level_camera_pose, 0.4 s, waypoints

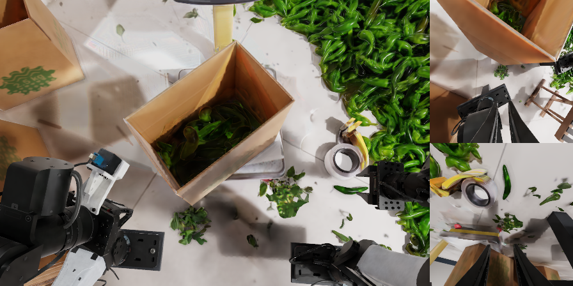R 322 730 110, -29 94 18, -8 17 -98, 39. L -187 541 35, 34 91 24, 88 -22 -43, 19. Camera 905, -4 96 29, 100 4 0
R580682277471594518492517402039 L453635259534591524588478457019

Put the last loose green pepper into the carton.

R592704276467592522488519403040 L453635259534591524588478457018
